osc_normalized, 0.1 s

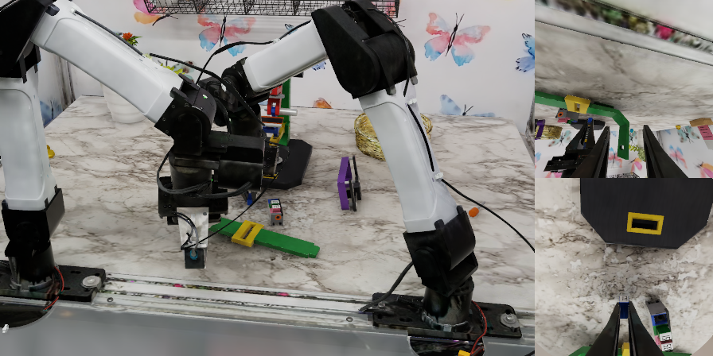R 271 17 31, 24 -1 -97, 1 -100 1, 10. L 109 78 67, 48 13 -87, -24 97 1, 38. Camera -722 -154 617, 87 12 -48, 14 -99 0

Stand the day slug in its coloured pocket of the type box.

[0.001, 0.000, -0.012, 0.000, 0.000, 0.000, 1.00, 0.000, 0.000, 0.000, 0.000, 0.000, 0.000, 0.18]
